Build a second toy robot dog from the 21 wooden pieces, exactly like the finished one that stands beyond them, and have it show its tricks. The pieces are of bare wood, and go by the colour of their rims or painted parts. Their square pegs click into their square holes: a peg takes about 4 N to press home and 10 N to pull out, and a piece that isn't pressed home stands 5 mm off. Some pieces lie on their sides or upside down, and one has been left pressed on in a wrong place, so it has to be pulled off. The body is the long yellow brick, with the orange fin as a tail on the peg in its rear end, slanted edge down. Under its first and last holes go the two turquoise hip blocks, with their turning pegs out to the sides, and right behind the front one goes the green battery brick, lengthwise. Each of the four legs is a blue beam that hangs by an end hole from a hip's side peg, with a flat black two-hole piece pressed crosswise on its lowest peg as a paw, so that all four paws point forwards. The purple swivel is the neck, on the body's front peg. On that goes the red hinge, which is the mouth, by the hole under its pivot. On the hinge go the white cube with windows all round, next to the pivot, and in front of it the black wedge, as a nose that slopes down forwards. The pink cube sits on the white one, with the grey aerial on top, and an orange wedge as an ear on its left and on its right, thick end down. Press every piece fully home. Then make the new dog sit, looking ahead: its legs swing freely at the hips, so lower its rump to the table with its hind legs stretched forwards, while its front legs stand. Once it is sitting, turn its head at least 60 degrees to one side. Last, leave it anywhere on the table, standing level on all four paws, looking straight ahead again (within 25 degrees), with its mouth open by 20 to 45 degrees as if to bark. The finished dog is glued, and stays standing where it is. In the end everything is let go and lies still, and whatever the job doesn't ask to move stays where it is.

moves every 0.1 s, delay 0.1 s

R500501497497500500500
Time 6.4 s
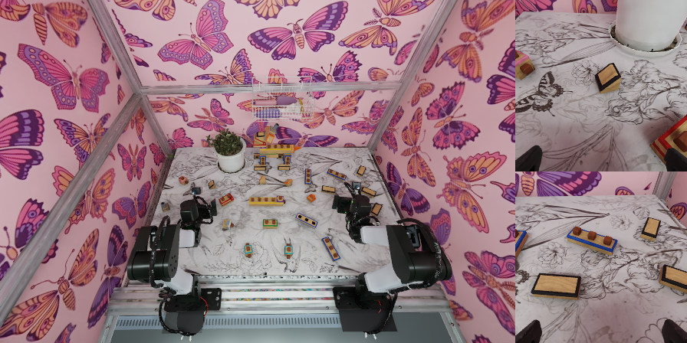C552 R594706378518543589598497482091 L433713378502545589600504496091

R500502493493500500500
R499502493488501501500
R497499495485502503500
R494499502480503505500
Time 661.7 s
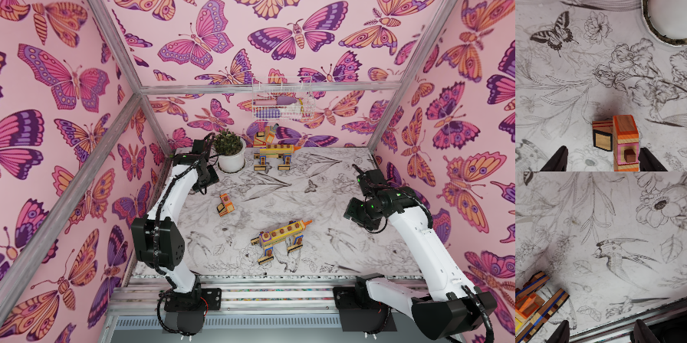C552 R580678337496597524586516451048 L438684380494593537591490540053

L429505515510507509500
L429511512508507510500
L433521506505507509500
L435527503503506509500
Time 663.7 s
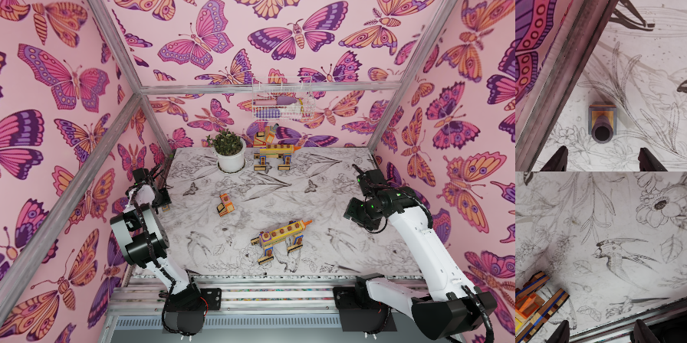C552 R580678337496597524586516451048 L385714373483593533592503538053

L500502501
hold
hold
hold
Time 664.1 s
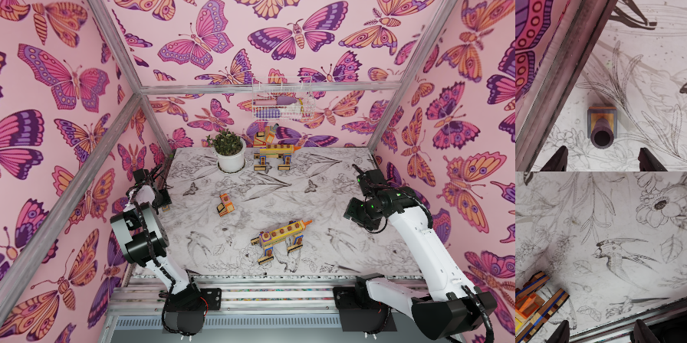C552 R580678337496597524586516451048 L385715373483593533592503538053

hold
L499505504501500501500
L497510508502500502500
L497520509
L497527509
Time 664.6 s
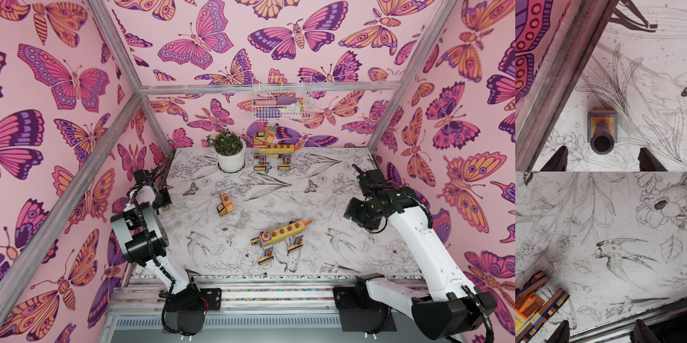C552 R580678337496597524586516451048 L384716374483592534592503538053

L498526507500501501500
L499521506
L499513505501500501500
L500508504500500500500
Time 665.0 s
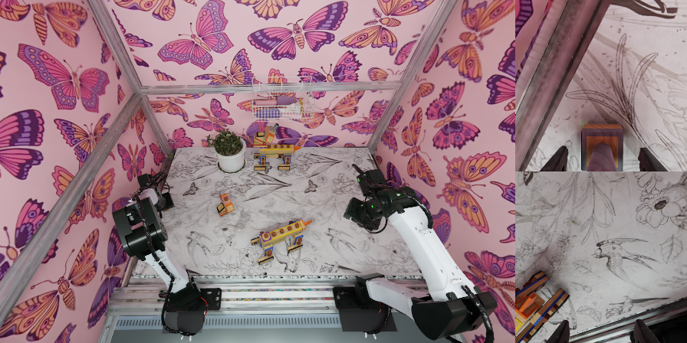C552 R580678337496597524586516451048 L384726375483593533592503538053

L500504503
L501503503
L500500503
L500499503
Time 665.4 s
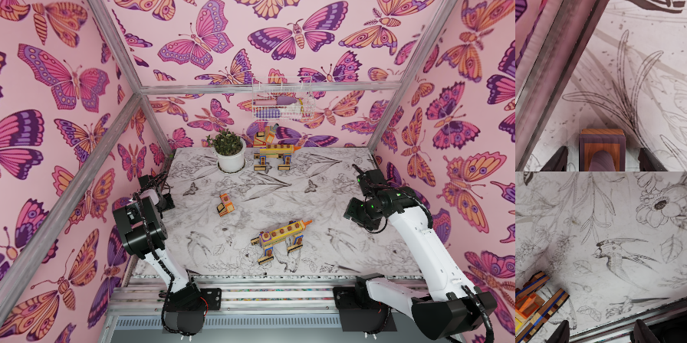C552 R580678337496597524586516451048 L384728375484593533592503538053

L500499503
L500499503
L500499503
L500499503
L499498503
L499497503
L499497502
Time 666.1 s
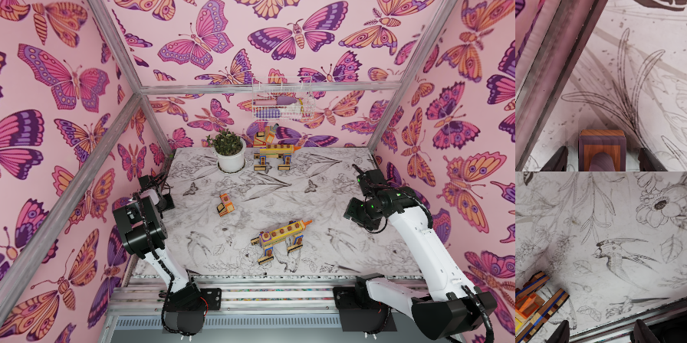C552 R580678337496597524586516451048 L384728375484593532592503538053

L499498501
hold
hold
L500500500500500501460
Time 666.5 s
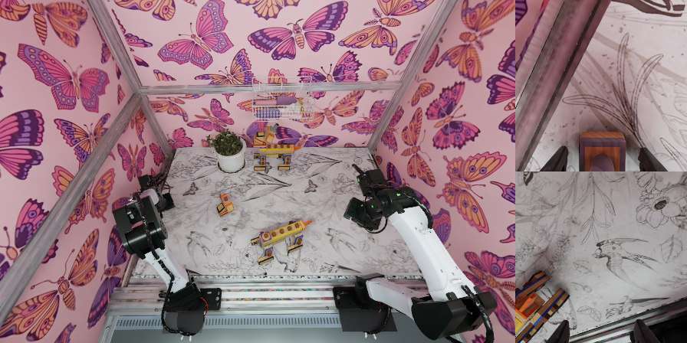C552 R580678337496597524586516451048 L384727376484593533592503538053

L500500500500500500460
L500500500500500500466
L500500500500500500470
L500500500500500500470
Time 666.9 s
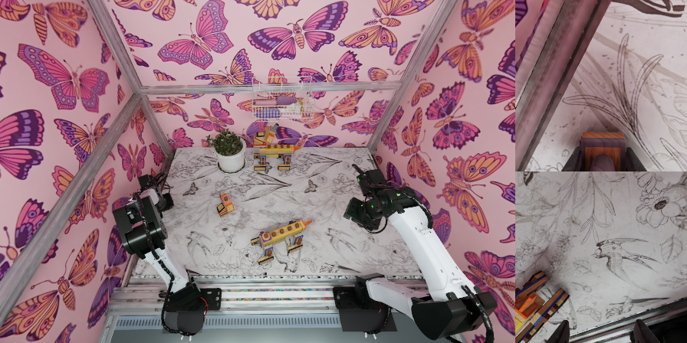C552 R580678337496597524586516451048 L383727376484593533592503538030

L500500500500500500470
L503492496498501499490
L506485492496502498490
L517470491496510498490
L528458491497517498490
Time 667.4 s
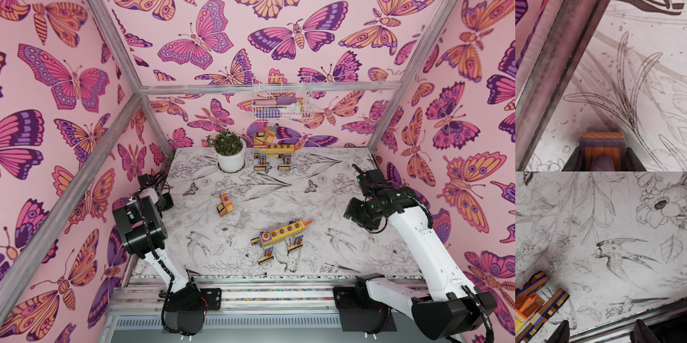C552 R580678337496597524586516451048 L384726375485594531593503538030

L547445492499528499490
L561438493501537499490
L571441492501543499490
L575447490501546498490
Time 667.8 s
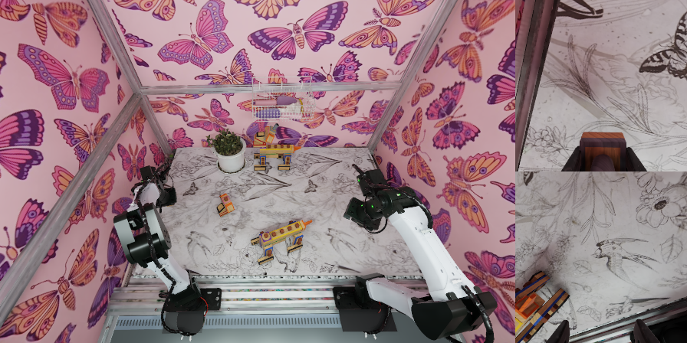C552 R580678337496597524586516451048 L397711375492594534599503513030

L578456488500547499490
L579461488500548499490
L581468488501549499490
L580472489502550499490
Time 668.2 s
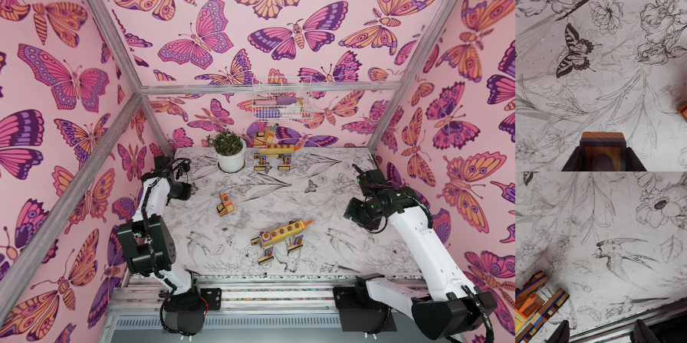C552 R580678337496597524586516451048 L421698375508593535594504467030

L579480489502550499490
L579486490503549499490
L571495493503543499490
L563505495501538499490
